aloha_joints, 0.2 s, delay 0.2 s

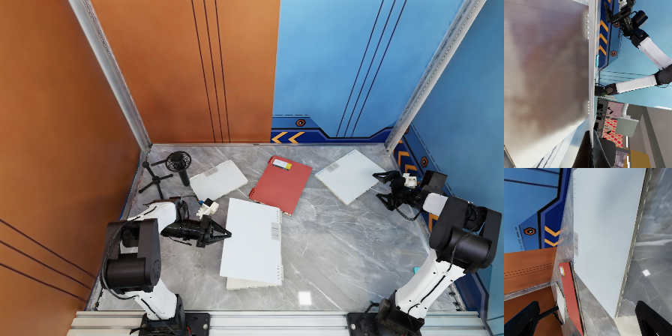R joints -29 112 64 -4 -49 44, 452 -404 90, 73 46 -51, -39 -34 -86, 94. L joints 3 96 50 -60 73 16, 234 158 134, -2 -96 -28, 1 -28 96, 2. Camera -111 77 890, 63 0 -77, 0 -100 0
[0.058, 1.672, 0.867, -1.051, 1.281, 0.283, 0.02, -0.498, 1.948, 1.124, -0.061, -0.848, 0.761, 1.00]

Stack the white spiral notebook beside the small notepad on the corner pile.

[0.061, 1.625, 0.847, -0.930, 1.273, 0.190, 0.00, -0.471, 1.800, 0.982, -0.218, -0.895, 0.667, 1.00]
